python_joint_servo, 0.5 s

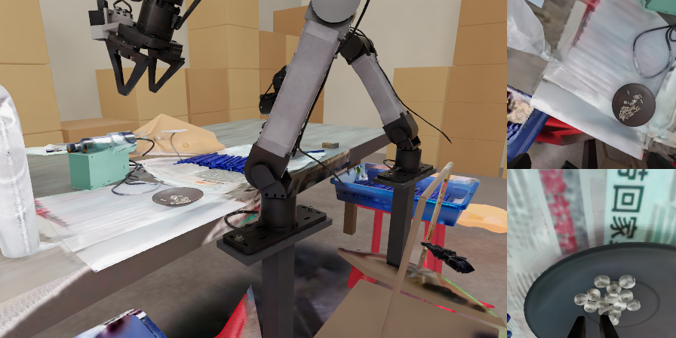R joints 9 122 89 -63 -2 -2, 363 -178 18, -13 3 -99, 19 -98 -5, 13. L joints 35 67 81 -79 1 -1, 199 391 261, 34 23 -91, 58 -82 1, 92. Camera -369 628 267, 73 -63 -27, -66 -75 -2
right.servo_j([0.166, 2.137, 1.556, -1.101, -0.038, -0.029])
right.gripper.move(0.013)
left.servo_j([0.605, 1.166, 1.411, -1.378, 0.015, -0.010])
left.gripper.move(0.092)

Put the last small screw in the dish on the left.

right.servo_j([0.168, 2.143, 1.562, -1.098, 0.002, -0.013])
right.gripper.move(0.014)
